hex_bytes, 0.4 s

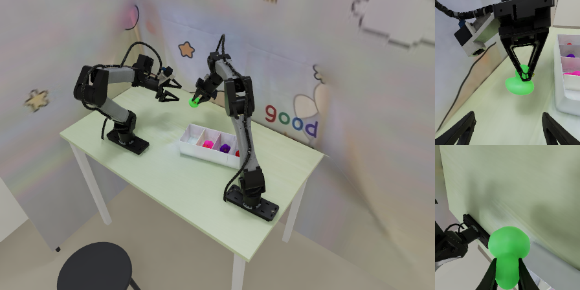R -93 913 1188, -60 80 3, 79 60 -11, 23. L -175 895 1221, 91 40 -1, -7 13 -99, 77. Camera 1057, 0 71 71, 100 0 0

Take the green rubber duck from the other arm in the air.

7FD8048047F77FB7F8CB57D58378537A48448632EA
